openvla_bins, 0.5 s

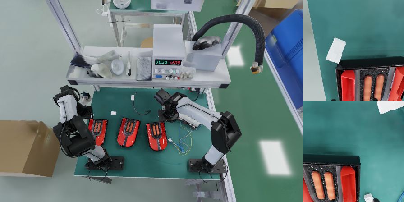R 78 111 934, -12 46 88, 98 -7 18, 37. L -362 94 937, 10 43 90, 99 0 -11, 37. Camera 971, 1 -50 -86

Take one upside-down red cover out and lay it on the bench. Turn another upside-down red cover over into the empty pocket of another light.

128 128 128 128 128 128 97 128 128 128 127 128 128 97
